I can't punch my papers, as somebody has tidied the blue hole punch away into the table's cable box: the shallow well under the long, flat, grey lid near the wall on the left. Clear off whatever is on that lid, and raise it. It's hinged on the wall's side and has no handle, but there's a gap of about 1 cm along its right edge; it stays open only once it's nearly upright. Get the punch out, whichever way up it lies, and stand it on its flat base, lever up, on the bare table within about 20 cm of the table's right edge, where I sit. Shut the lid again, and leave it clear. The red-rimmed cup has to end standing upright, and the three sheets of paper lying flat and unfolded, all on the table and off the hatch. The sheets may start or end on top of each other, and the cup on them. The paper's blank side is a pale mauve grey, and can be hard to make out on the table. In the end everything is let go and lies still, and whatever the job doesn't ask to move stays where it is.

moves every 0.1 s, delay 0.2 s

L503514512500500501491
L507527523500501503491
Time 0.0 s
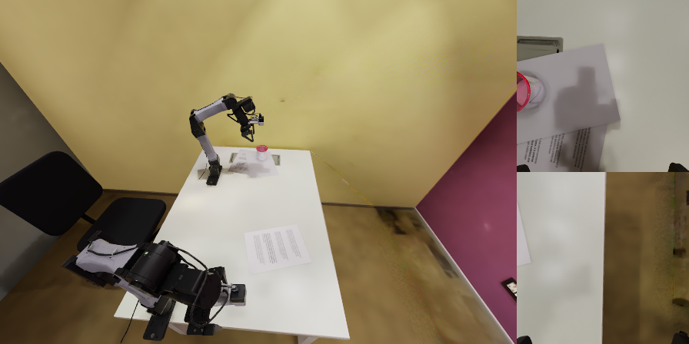C541 R479651283544590498495500400092 L495650499545589497494499400092

L511542536500502503484
L517546540500504502488
L522549541500507501484
L525549541500508500489
L525549542500508499483
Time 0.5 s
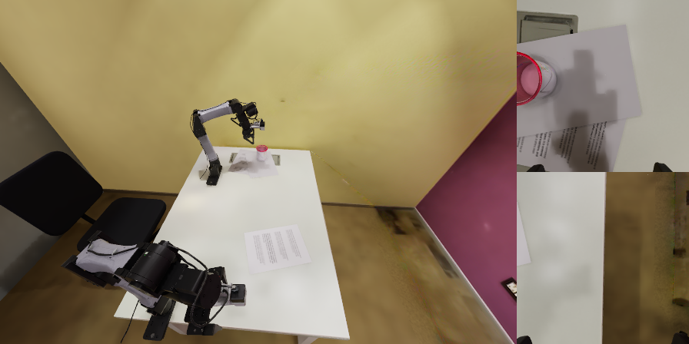C541 R479651283544590498495500400092 L496667513536593499498500400067

L525549543500508498488
L523544539500508498483
L522540535500507497489
L518529525500506497494
L514520518499505497500
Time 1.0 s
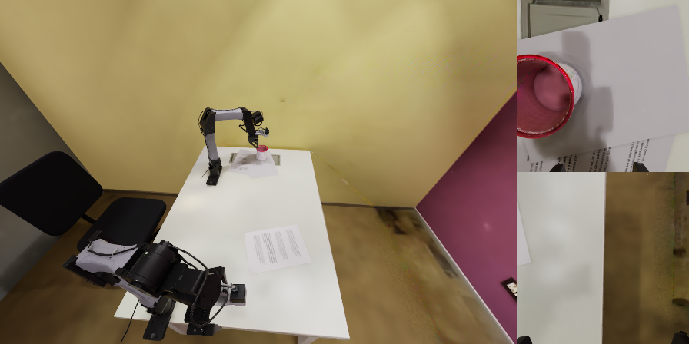C541 R479651283544590498495500400092 L502687530530595498494500400040

L510510509498504496500
L507505503498503497500
L505502500497503497500
L503502498497502498500
L503502498497502498500
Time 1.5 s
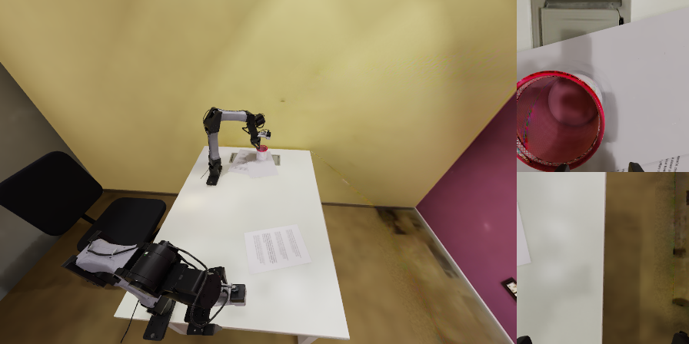C541 R479651283544590498495500400092 L505692535531595499491502400040

L503502498497502498500
L502503498497501498500
L501502499
L500502499
L500502499
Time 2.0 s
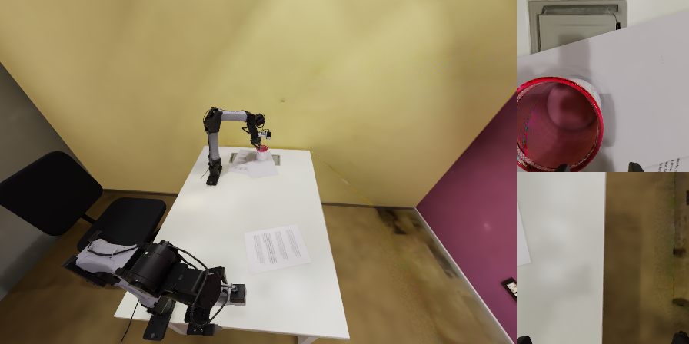C541 R479651283544590498495500400092 L505692535533594497490500401040

L499502499
L499502499
hold
hold
hold
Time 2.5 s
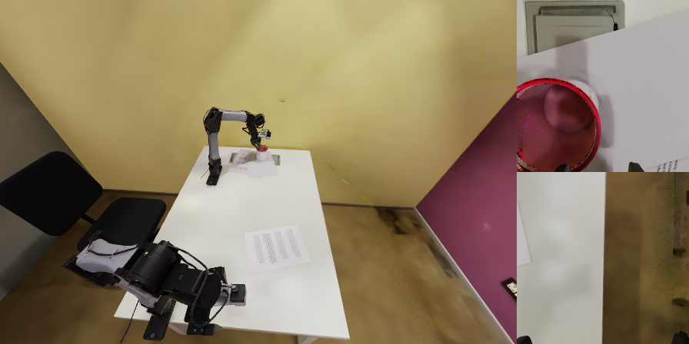C541 R479651283544590498495500400092 L505693535533594496489499401040

hold
L504509501
L507520502
L510527502
L512529501
L514525501
L515521501
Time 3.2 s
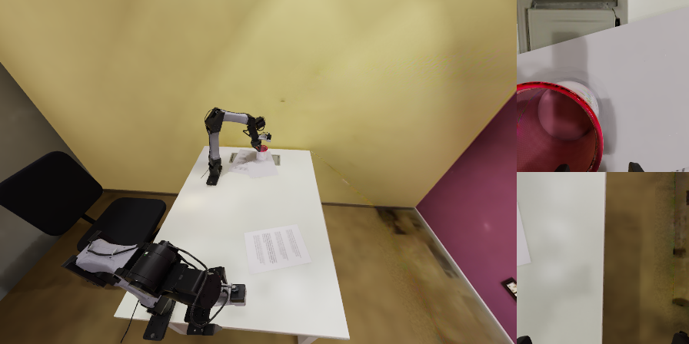C541 R479651283544590498495500400092 L506700535531595495489498401040

L513514500
L510507499
L507501499
L505499499501499500495
L503500498501499501495
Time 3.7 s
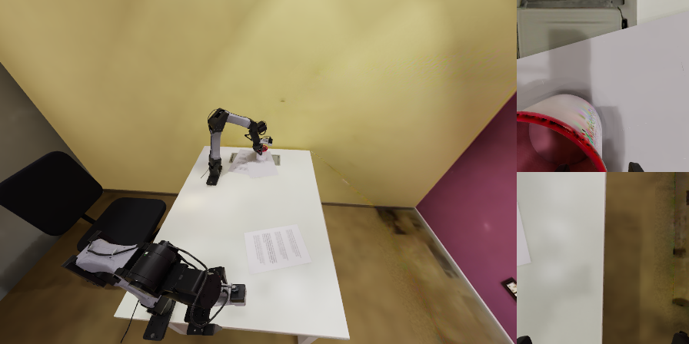C541 R479651283544590498495500400092 L509706536533594495489499401040

L503500498501500501490
L502500499501500501490
L501499501501499501490
L500499502501499500490
L500498503501499500490
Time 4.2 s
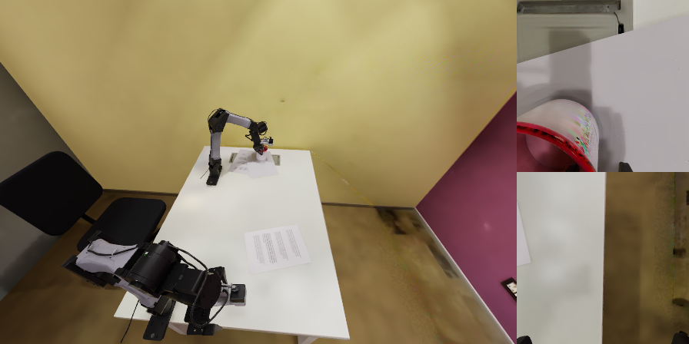C541 R479651283544590498495500400092 L510706535533594495489498401024

L500498502501500500490
L500498502501500500492
L501498501501500500493
L501498501501500500495
L501498501501500500495
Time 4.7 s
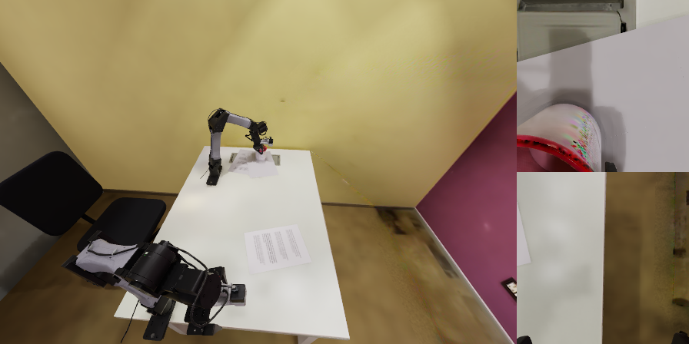C541 R479651283544590498495500400092 L510707535532595496490499401009

L501498501500500500495
L501491501500500500505
L501483501
L500477500
L496476498
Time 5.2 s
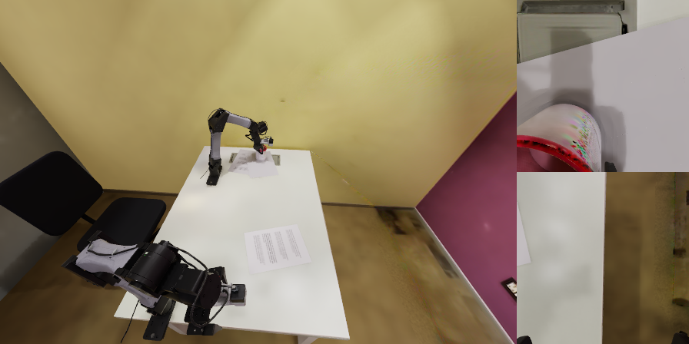C541 R479651283544590498495500400092 L511704536534594497490500401009

L494483496
L492490495
L492494495
L493494496
L494494497
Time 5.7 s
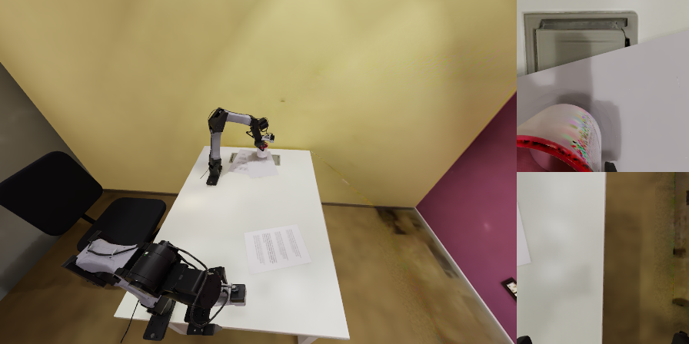C541 R479651283544590498495500400092 L512700536533594497490500401009

L495494498
L497493498
L498493499
L500493500
L500493500
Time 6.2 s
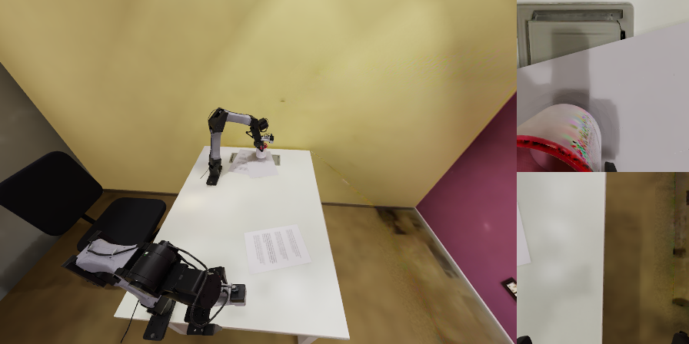C541 R479651283544590498495500400092 L510700536531595495490499401009

L501494500
L501496500
hold
hold
hold
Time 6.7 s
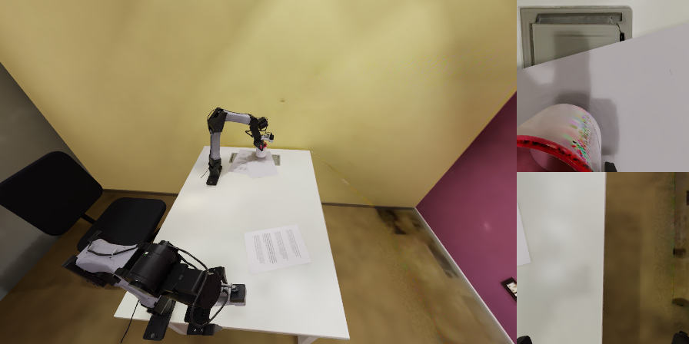C541 R479651283544590498495500400092 L510698536532595496490500401009

L510498490
L520496481
L530496473
L534500470
L531508473499497503500
L529517475499496505500
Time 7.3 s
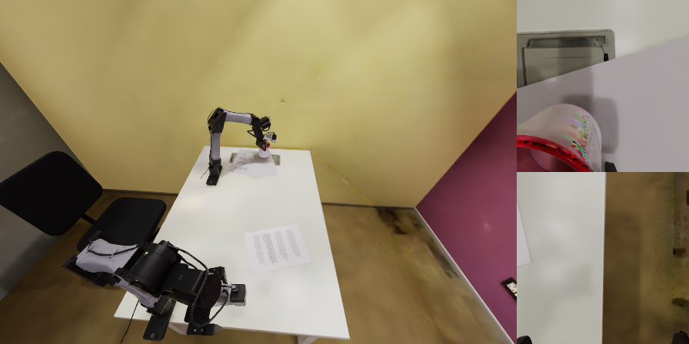C541 R479651283544590498495500400092 L519693527536593496486501401009

L529522476499495506500
L531521475499495505500
L523519485499495504500
L523518485500495504500
L526518483500495504500
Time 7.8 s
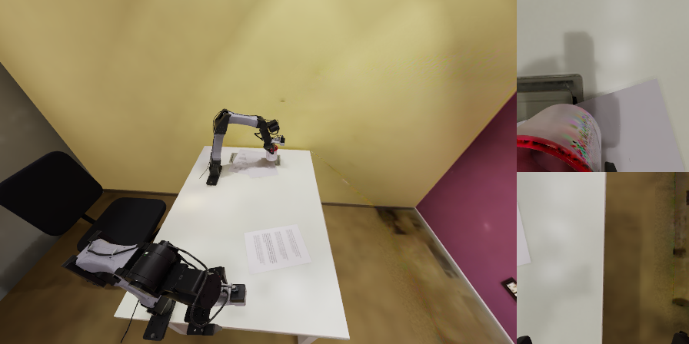C541 R479651283544590498495500400092 L531694515536593495485500401009

L533519478500496504500
L524520481500497505500
L522522481500497505500
L523522481500496506500
L530522478501496505500
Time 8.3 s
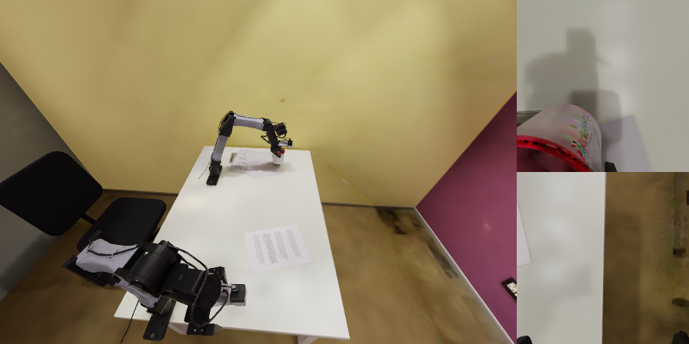C541 R479651283544590498495500400092 L541693506536593494485499401009

L523523482501497505500
L521525480501497506500
L520524483501496506500
L525524483501496505500
L519525486501496506500
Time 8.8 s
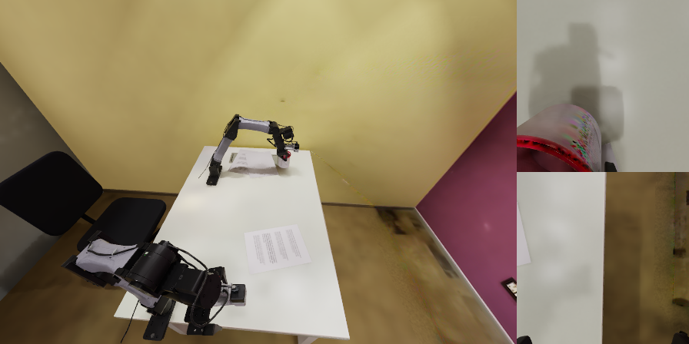C541 R479651283544590498495500400092 L552693497537593494486499401009

L512532489501497507500
L507536494502497507500
L505538497502497507500
L506536498502497506500
L506532498502498504500
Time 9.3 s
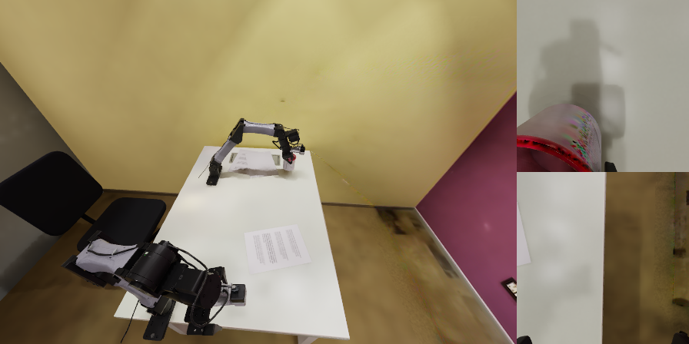C541 R479651283544590498495500400092 L558696491536593494487499401009

L505531500502498504500
L505531501502498503500
L505534502502498503500
L505537502502498503500
L504537502502498503500
L504536502502498503500
